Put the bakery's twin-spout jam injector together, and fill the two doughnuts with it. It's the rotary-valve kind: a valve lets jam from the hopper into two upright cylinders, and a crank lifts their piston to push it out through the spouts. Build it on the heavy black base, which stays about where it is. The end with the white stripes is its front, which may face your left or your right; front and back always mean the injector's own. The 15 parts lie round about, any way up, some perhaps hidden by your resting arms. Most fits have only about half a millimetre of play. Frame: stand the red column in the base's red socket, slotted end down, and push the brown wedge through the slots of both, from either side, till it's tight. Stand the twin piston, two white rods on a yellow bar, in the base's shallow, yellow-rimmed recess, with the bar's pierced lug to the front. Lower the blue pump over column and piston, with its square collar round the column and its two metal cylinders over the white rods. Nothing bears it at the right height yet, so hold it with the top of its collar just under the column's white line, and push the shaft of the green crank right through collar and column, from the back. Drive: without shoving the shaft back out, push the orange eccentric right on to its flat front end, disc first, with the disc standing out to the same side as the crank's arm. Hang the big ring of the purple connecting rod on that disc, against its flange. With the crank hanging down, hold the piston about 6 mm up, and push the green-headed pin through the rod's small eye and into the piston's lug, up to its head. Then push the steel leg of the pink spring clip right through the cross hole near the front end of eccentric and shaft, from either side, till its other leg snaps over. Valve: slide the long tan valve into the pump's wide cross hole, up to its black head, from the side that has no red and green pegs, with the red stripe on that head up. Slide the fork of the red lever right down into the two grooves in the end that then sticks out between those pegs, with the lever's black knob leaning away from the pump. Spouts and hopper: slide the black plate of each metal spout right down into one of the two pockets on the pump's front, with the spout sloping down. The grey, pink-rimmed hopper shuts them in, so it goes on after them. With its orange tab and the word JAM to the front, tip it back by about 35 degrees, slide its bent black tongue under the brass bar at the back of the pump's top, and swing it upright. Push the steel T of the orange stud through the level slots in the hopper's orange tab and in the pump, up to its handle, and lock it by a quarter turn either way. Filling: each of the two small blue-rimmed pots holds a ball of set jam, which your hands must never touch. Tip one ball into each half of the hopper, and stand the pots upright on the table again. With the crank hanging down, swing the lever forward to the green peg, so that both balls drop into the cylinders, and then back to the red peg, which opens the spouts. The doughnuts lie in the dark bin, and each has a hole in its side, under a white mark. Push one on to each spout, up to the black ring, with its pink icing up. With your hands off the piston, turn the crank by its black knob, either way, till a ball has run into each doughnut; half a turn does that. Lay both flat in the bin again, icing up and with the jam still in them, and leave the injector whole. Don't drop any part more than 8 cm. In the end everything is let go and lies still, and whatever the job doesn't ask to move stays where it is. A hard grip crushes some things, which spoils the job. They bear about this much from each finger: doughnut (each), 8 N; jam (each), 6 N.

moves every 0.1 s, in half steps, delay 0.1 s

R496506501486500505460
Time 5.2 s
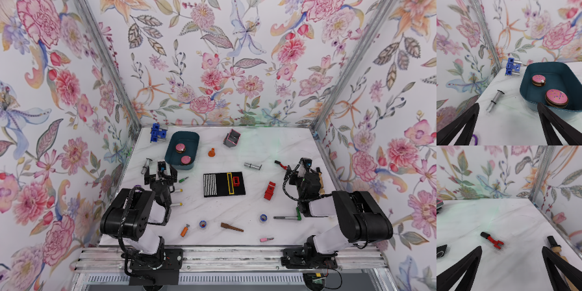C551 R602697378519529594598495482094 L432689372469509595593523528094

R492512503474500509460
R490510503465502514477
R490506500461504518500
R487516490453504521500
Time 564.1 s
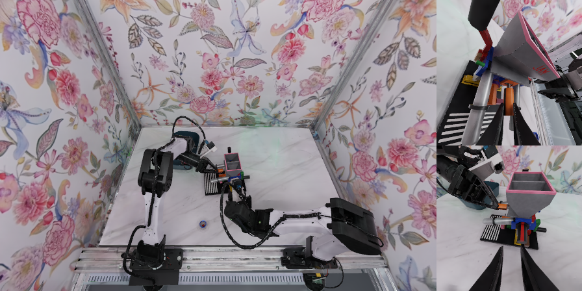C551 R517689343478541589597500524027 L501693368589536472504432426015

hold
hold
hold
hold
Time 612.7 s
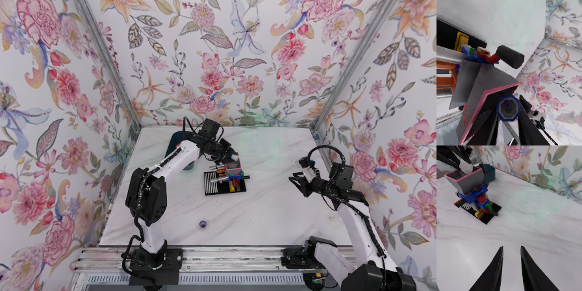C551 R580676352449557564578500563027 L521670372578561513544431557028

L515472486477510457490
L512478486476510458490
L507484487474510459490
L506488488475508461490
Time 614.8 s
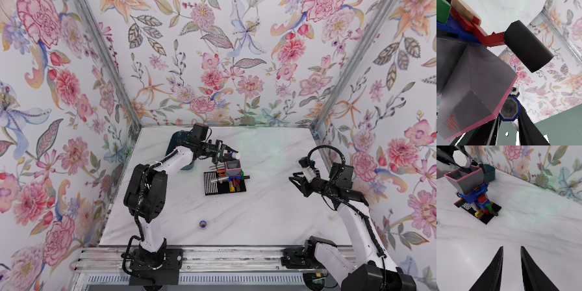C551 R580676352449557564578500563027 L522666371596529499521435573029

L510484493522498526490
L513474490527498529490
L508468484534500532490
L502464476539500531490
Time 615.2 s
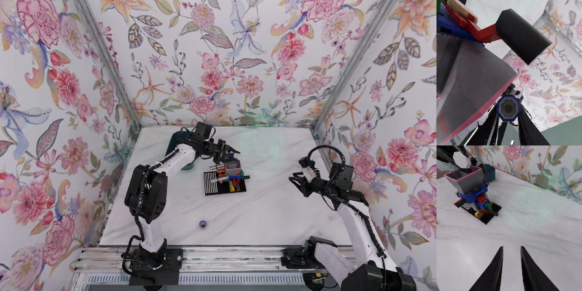C551 R580676352449557564578500563027 L525665370592539501528432567029

L497462467543504527490
L495462461547508525490
L496464455550512522490
L496468452554514522490
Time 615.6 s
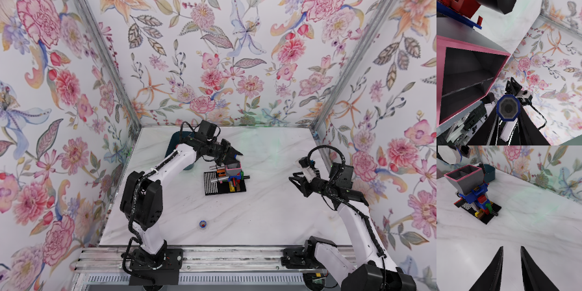C551 R580676352449557564578500563027 L525661364588548505539424552029

L498476448554516522490
L498488448553516523490
L500500450551518524490
L501508452549518525490
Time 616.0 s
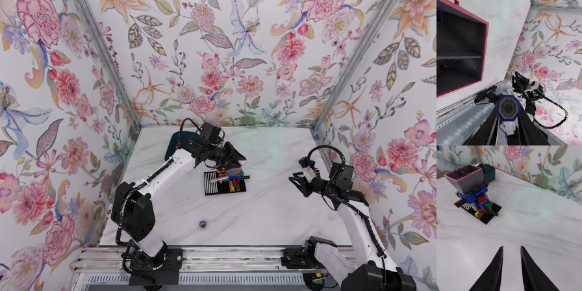C551 R580676352449557564578500563027 L527657354585552508548417528029

L503516455549520525490
L506518455549522525490
L508526458551522524490
L512530460551522524490
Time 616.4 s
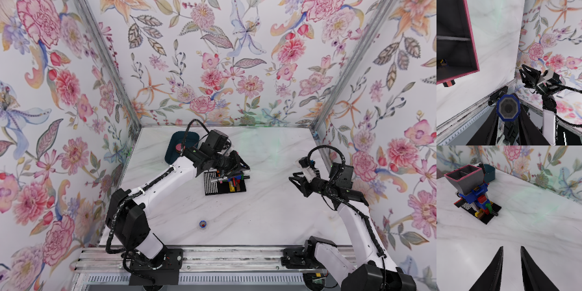C551 R580676352449557564578500563027 L530660346581559509558419505029

L518536464553524523490
L525534471555524519490
L530538477556526518490
L534542479557526515490
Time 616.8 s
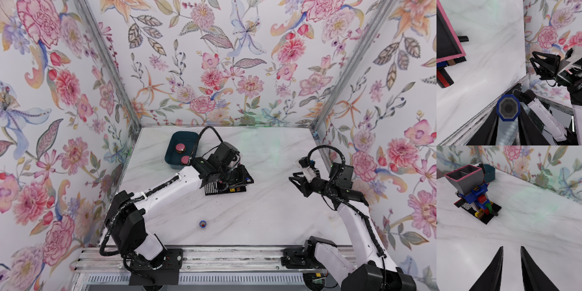C551 R580676352449557564578500563027 L534669337575566508566427481029

L539544482557526512490
L543552484556524510490
L533538500546516508490
L535544503545516506490
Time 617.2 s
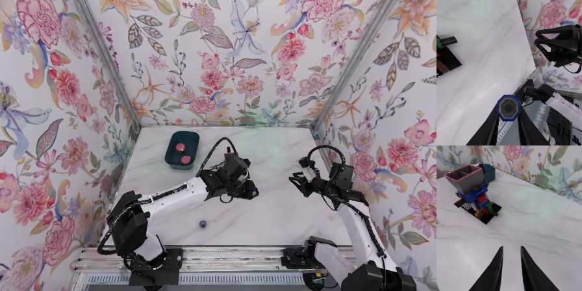C551 R580676352449557564578500563027 L539678330573568510565437457029

L540550502546516508490
L535544503540512507490
L539552495542516506490
L539554498546516505490
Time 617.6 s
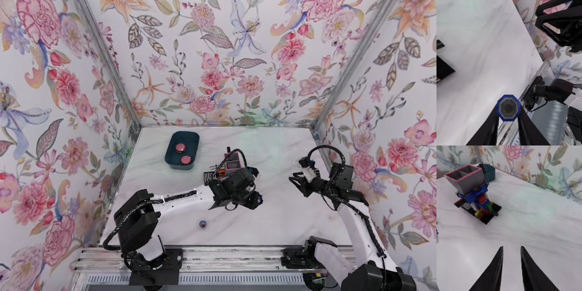C551 R580676352449557564578500563027 L544686327572568514562447443029

L532544503541512504490
L534550499545514503490
L536550501550514500490
L536558498556516500490
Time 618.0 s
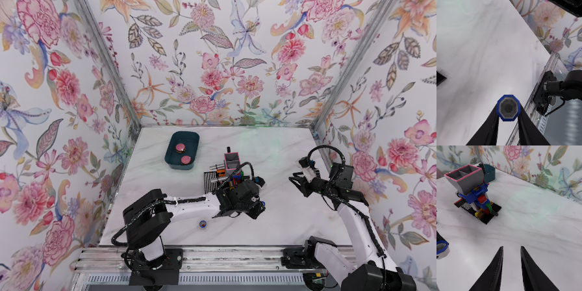C551 R580676352449557564578500563027 L547696324571568518557459429029

L536564495558518501490
L532552503562514498490
L529538508562512495490
L524512515550506492490
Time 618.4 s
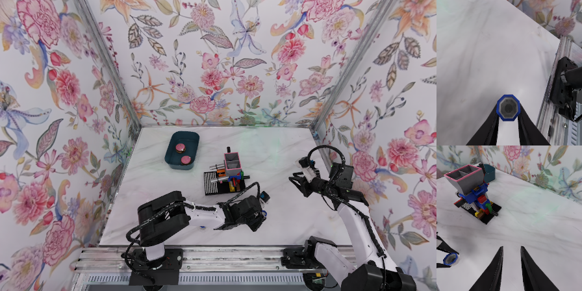C551 R580676352449557564578500563027 L550709319571566524549478416029

L519506518547504492490
L516506518544502492490
L511514514541502494490
L508520511530500497490
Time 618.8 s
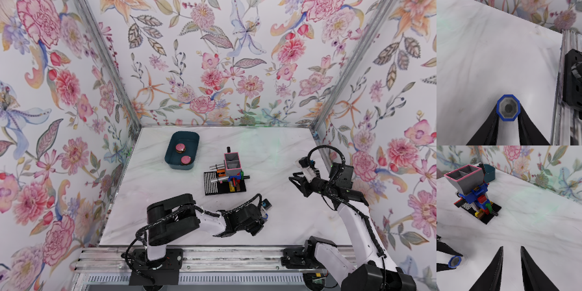C551 R580676352449557564578500563027 L552713319574559532545491411029

L509512516522498496490
L511506517516498495490
L507508515515496496490
L503514513513496500490
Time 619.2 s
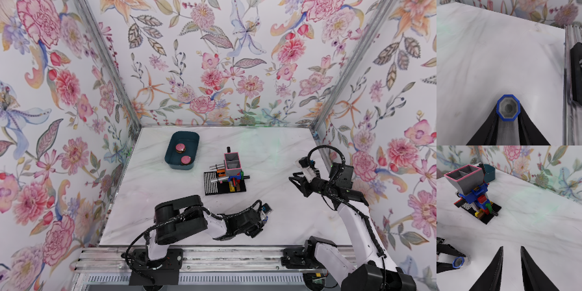C551 R580676352449557564578500563027 L553715320576556534544495410029

L501518512513496500490
L500516510511496502490
L502510509510496500490
L502504509510498500490
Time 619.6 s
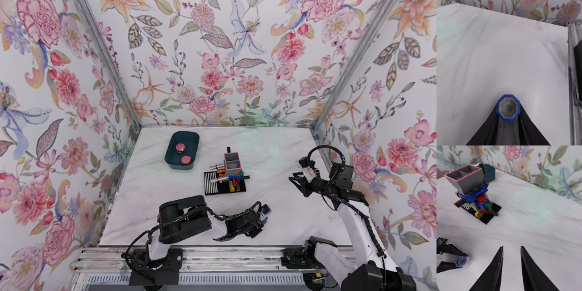C551 R580676352449557564578500563027 L552717320575556535544496410029

L502502509510498500490
L500504507508498501490
L500506507507496502490
L499504506507496502490
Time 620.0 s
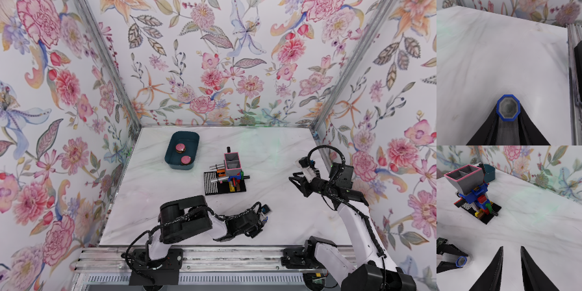C551 R580676352449557564578500563027 L553717321576555536544498410029

L499502506
L501498504
hold
hold
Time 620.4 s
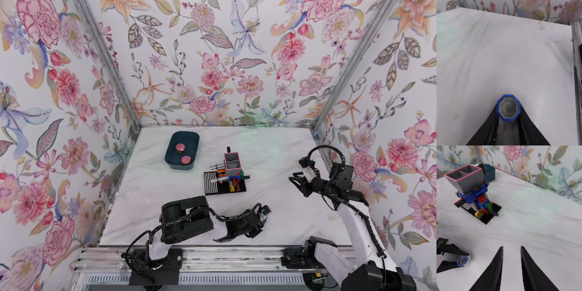C551 R580676352449557564578500563027 L552718321575554538545500411029

hold
L502504499
L502508499
L500510497
L500510497
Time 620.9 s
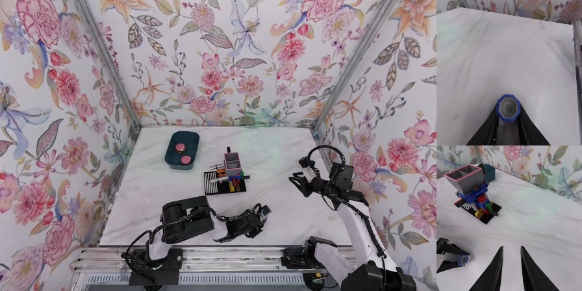C551 R580676352449557564578500563027 L552719321574554539546501411029

L503504498
L500504497
L500504497
L498504497
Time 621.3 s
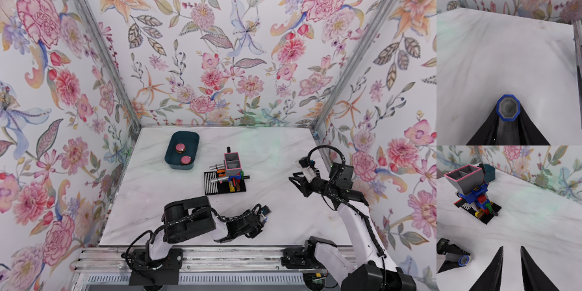C551 R580676352449557564578500563027 L553719322575554539546501411029

L498504497
L498504497
L498504497
L499504498
L499504498
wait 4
L499502498498500501519
L498500501500500500519
L493498498500500500518
L488492494
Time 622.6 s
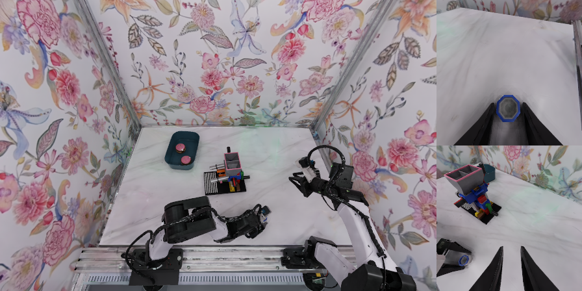C551 R580676352449557564578500563027 L552720321575554539546501411046

L481484492
L479472489
L467462483
L461450479
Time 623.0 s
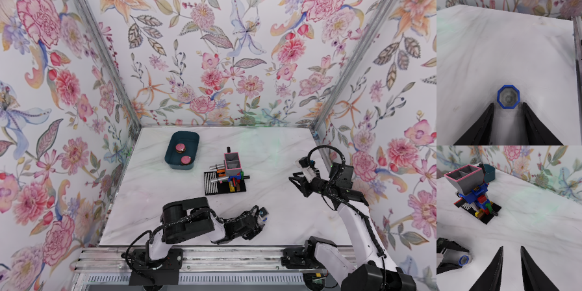C551 R580676352449557564578500563027 L548720319574555538545501411047

L475452487
L490460497
L499474506
L499482506
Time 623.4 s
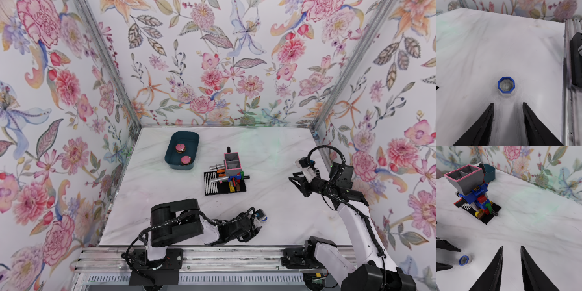C551 R580676352449557564578500563027 L545716317575555537544501410047

L499482506
L499480506
L501482504
L502488503
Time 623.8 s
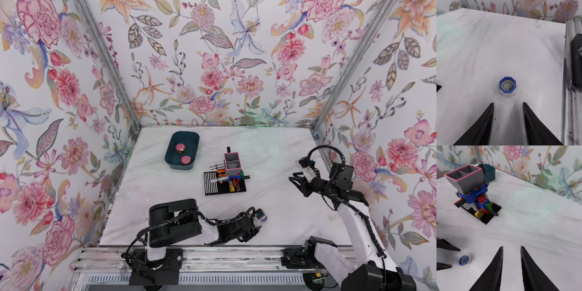C551 R580676352449557564578500563027 L545714317575554538545501411047

hold
hold
hold
hold
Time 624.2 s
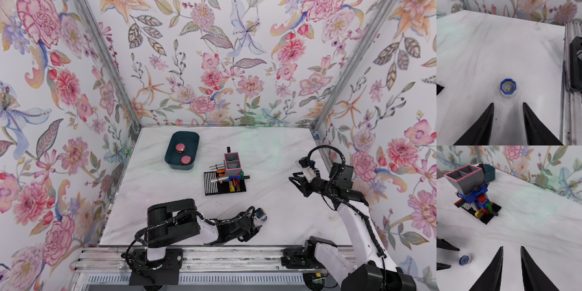C551 R580676352449557564578500563027 L545714317575554539545501411047

hold
R472512493498490501522 L476490511500498503500
R445524487497482502522 L450480523500494507500
R435532484497478502512 L438474527500492507500
R432538477492478503500 L428476527500492510500
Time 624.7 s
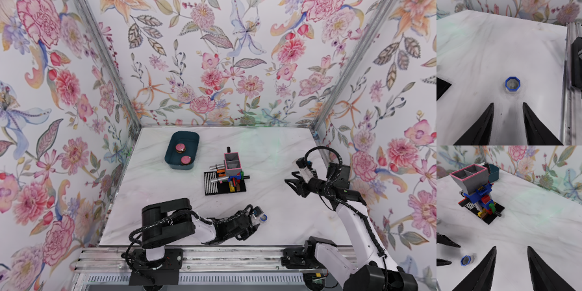C551 R574678350443557559572501569048 L540710320573554541549501413047

R436536476494480502500 L421486522499494516500
R431536472492478503500 L413496521497494520500
R432536467492478503500 L410498521497496520500
R432534464492478503500 L409500519496496521500
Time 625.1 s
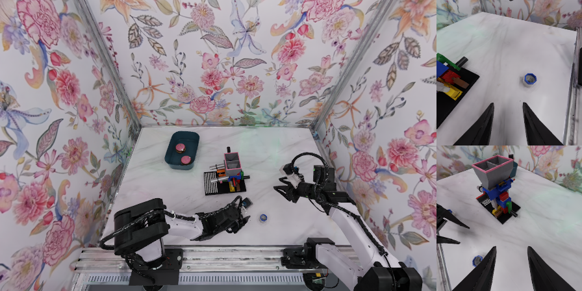C551 R562684345434558548561504579048 L528704326569555547555502417047

R434534463491478502500 L408504515494498522500
R436532459491478502500 L410504514494498522500
R436530459490476500500 L408506512493498523500
R437532457488476501500 L410508511493498523500
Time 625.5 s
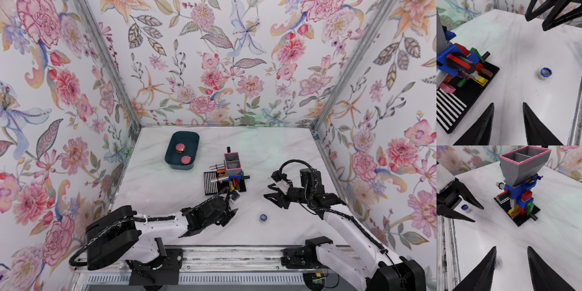C551 R551688338427558535548508587048 L514699331563559551561505421047

R437532457489476498500 L412506510490500520500
R437530457490476500500 L412506510487500520500
R437528460492476499500 L413504508487500520500
R435526467494476499500 L420498508487502515500
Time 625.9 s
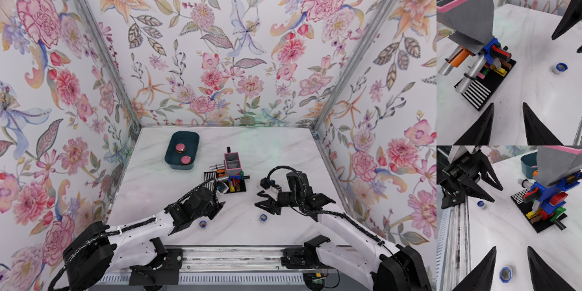C551 R540691330422560519533512594048 L500696336555563555567506426047

R433526471494476499500 L429486509487504513500
R431522475498476501500 L435472514489506508500
R427520483502476503500 L442462516492506503500
R422514489508474507500 L444462515493508500500
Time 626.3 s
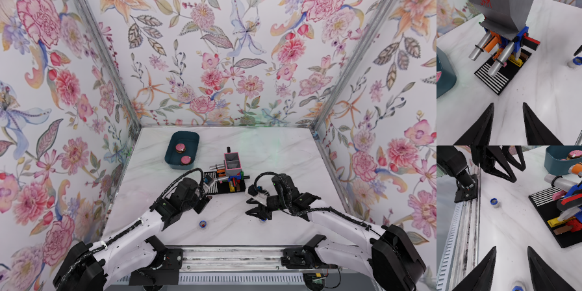C551 R530696324421561504518516597048 L486692341549567555571506430047

R417510493509474508500 L444464512493508498500
R412510497514474512500 L444462512495508494500
R409510496517472515500 L445460514498508491500
R409514496517472515500 L448458514500510490500
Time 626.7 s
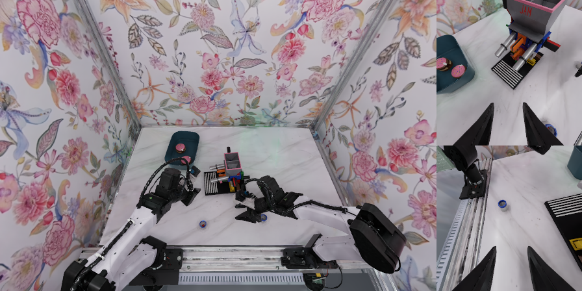C551 R518701321420560494504515599048 L473686346546568557576503435047

R411518495516474518500 L451460512504510489500
R417518493517474519500 L457462510506512488500
R427516490517476519500 L465472507506512488500
R438510492515478519500 L476474505507512490500
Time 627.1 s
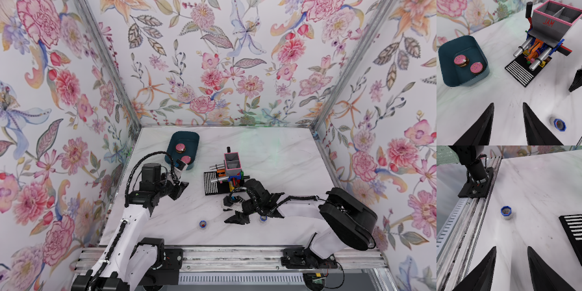C551 R507708320419558487491510599048 L462682350546564561579501439047

R452498494513484517500 L492476503506514491500
R461498495511486514500 L496480501507514492500
R468502491508488511500 L494480502507512492500
R470508490506488511500 L492482503507510492500
